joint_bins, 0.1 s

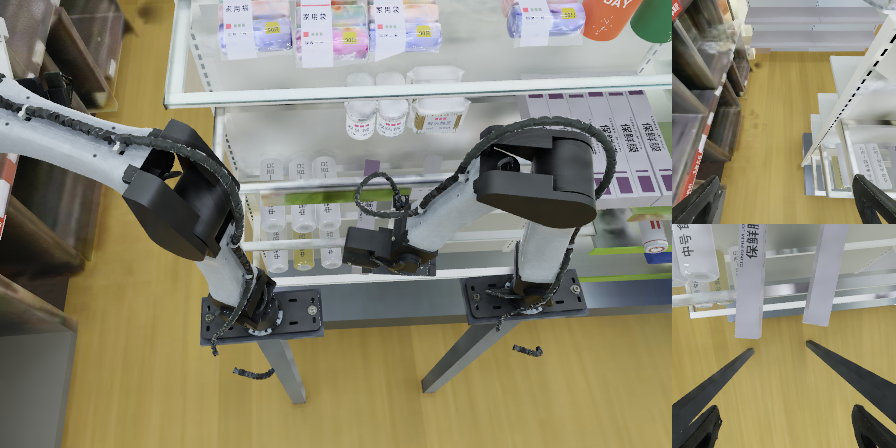R joints 75 103 34 -20 21 82, 116 -27 206, 36 -7 -93, -13 -99 3, 93. L joints 65 91 95 -61 50 49, 267 508 575, 84 1 -54, 1 -100 0, 93. Camera -256 122 1132, 44 -4 -90, -8 -100 0

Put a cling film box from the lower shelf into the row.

129 138 129 136 126 130 254 128 128 128 128 128 128 255
